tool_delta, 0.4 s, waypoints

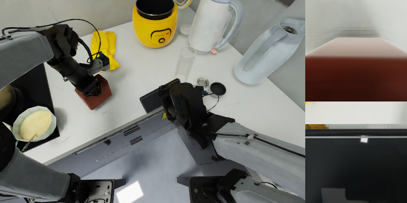R 49 458 259, -32 58 75, 35 81 -47, 73. L -225 463 292, 13 99 10, 74 -3 -68, 60. Camera 549, 1 89 46, 100 -1 0

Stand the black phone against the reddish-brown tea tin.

R458461512518501494486 L506500485497509526486
